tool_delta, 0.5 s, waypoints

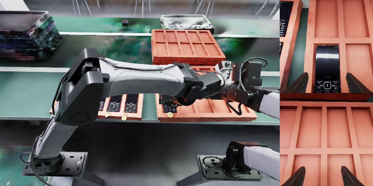R 320 455 385, -1 70 71, 100 1 1, 65. L 131 451 348, -1 79 62, 100 1 1, 66. Camera 544, 0 78 62, 100 0 0

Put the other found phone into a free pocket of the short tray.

R500500500500500500501 L491502513499499500501
